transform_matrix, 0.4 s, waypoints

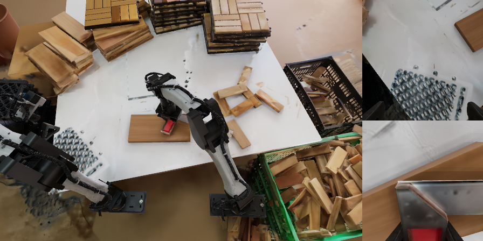R 348 41 48, -7 -5 -100, -35 -94 7, 42. L 225 464 236, 52 -27 -81, -46 -89 1, 93. Camera -92 -32 871, 47 3 -88, 3 -100 -2
right matrix: 0.936 -0.346 -0.068 0.348 -0.349 -0.936 -0.049 0.041 -0.047 0.070 -0.996 0.048; gripper: 0.042
left matrix: 0.720 -0.457 0.523 0.225 -0.366 -0.890 -0.273 0.464 0.590 0.005 -0.807 0.236; gripper: 0.093

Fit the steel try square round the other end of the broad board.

right matrix: 0.551 -0.834 -0.013 0.397 -0.834 -0.552 0.006 -0.003 -0.012 0.008 -1.000 0.079; gripper: 0.000
left matrix: 0.720 -0.456 0.523 0.225 -0.366 -0.890 -0.272 0.464 0.589 0.004 -0.808 0.236; gripper: 0.094
